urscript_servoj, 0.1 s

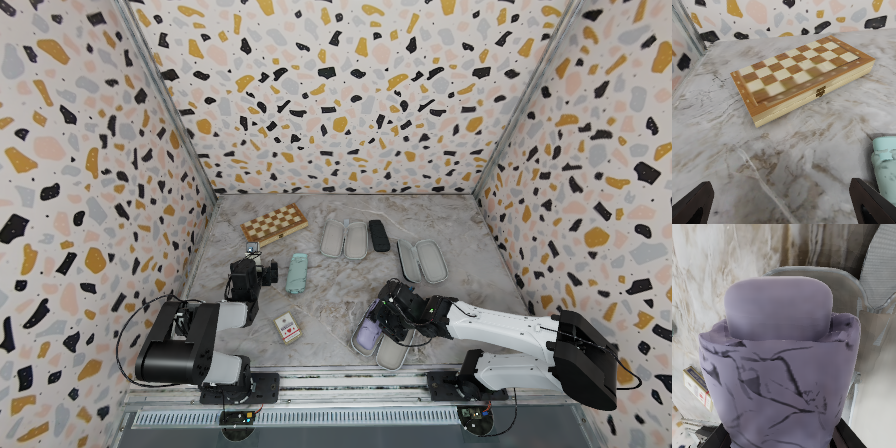R joints 55 70 33 -24 -2 89, 157 -70 67, 26 42 -87, -47 -73 -49, 54. L joints -4 81 15 39 -8 1, 351 304 82, 89 9 -44, 7 -100 -7, 94. Camera -145 62 870, 64 -2 -77, -1 -100 1
servoj([0.9581, 1.2271, 0.5809, -0.4137, -0.0345, 1.5470]) # right
rq_move(108) # right
servoj([-0.0691, 1.4139, 0.2699, 0.6756, -0.1469, 0.0256]) # left
rq_move(0) # left

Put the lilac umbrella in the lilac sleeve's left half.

servoj([0.9571, 1.2730, 0.5416, -0.3480, -0.0311, 1.5567]) # right
rq_move(219) # right
